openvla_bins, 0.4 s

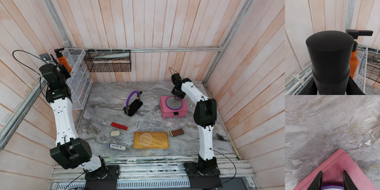R 297 4 1007, 25 31 92, 81 46 -38, 34. L -468 -149 666, -51 -62 60, 86 -42 30, 43. Camera 895, -1 -63 -78

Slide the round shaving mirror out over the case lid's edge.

128 128 128 127 128 128 92 128 128 127 128 128 128 177
